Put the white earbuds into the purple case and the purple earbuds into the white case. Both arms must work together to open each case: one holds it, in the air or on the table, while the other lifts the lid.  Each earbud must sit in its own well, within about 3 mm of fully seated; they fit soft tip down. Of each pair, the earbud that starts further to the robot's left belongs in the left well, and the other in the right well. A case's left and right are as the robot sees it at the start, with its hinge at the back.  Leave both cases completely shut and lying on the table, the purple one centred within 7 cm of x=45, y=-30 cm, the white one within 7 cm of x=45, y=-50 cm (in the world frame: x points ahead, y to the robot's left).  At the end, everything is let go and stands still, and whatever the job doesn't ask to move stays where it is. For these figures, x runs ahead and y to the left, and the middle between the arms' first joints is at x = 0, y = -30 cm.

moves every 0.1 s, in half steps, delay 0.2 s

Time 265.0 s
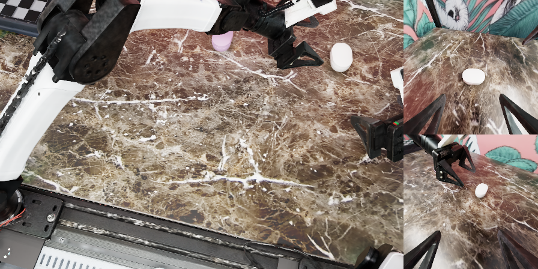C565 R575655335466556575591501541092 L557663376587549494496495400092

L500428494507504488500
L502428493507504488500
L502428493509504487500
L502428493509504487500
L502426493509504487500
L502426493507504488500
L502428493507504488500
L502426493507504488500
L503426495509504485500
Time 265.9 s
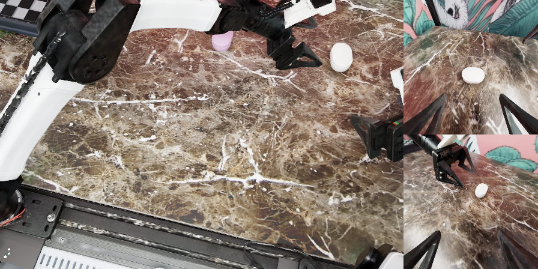C565 R575655335466556575591501541092 L557663375587550493496494400092

L503426495509504485500
L503426495509504485500
L503426495509504485500
L503426495509504485500
L505428497509504485500
L506442500507502488500
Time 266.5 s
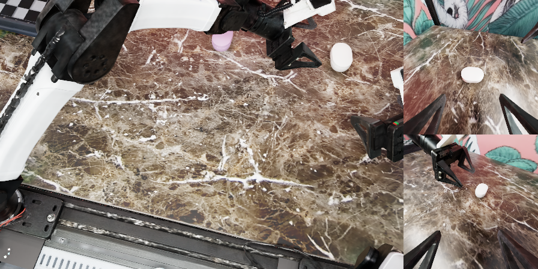C565 R575655335466556575591501541092 L556661375587549493495494400092

L504468501504502493500
L502492499
hold
hold
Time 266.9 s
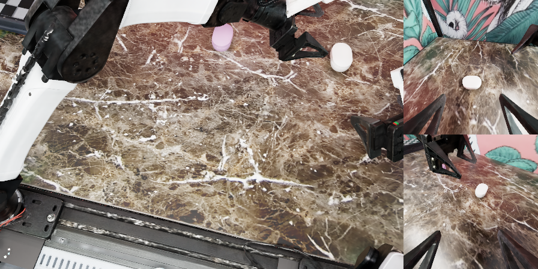C565 R575655335466556575591501541092 L557654375589544493493497400092

hold
hold
hold
hold
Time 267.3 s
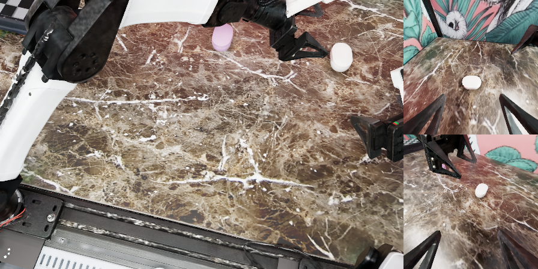C565 R575655335466556575591501541092 L557654375589544493493497400092

hold
hold
hold
hold
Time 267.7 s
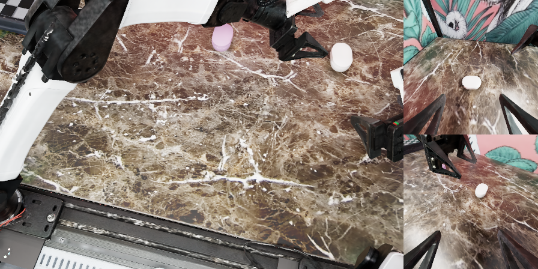C565 R575655335466556575591501541092 L557654375589544493493497400092

hold
hold
hold
hold
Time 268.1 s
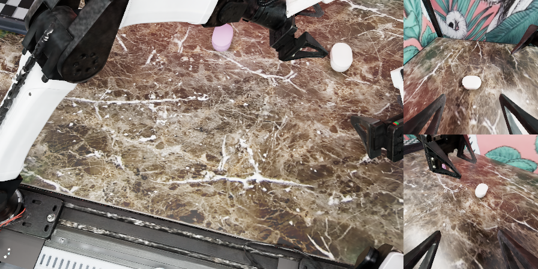C565 R575655335466556575591501541092 L557654375589544493493497400092

done
